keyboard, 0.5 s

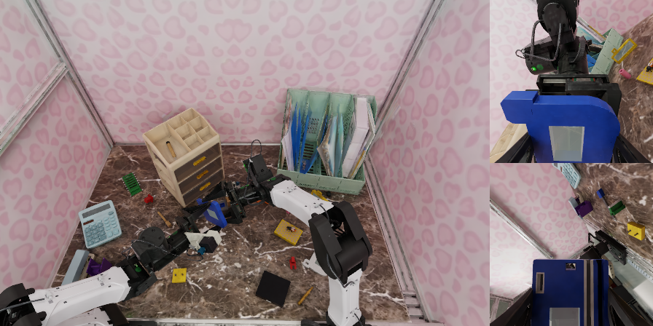R -105 707 400, -92 23 -31, 36 82 -45, 76. L -99 686 366, 72 7 69, 35 82 -45, 76. Camera 912, -1 77 63, 100 1 0

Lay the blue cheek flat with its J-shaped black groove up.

R> f2 x14 L> r1 z13
